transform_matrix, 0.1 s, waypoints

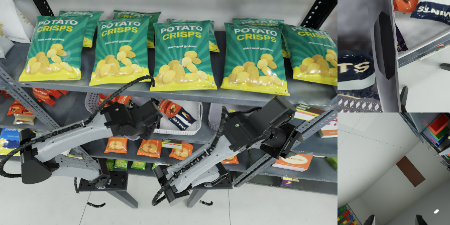R 10 -438 356, -11 -87 -48, 65 -43 63, 39. L 171 33 204, 49 -12 -87, -51 -84 -17, 3. Camera -197 -61 865, 55 0 -84, -1 -100 -1
right matrix: 0.754 0.647 -0.114 0.010 0.236 -0.429 -0.872 -0.438 -0.613 0.630 -0.476 0.356; gripper: 0.039
left matrix: 0.708 -0.513 0.485 0.171 -0.527 -0.841 -0.121 0.033 0.470 -0.170 -0.866 0.204; gripper: 0.003

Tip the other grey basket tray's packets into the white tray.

right matrix: 0.758 0.643 -0.112 0.010 0.230 -0.425 -0.876 -0.438 -0.610 0.638 -0.470 0.356; gripper: 0.040
left matrix: 0.688 -0.487 0.537 0.183 -0.523 -0.847 -0.098 0.000 0.503 -0.213 -0.838 0.218; gripper: 0.000
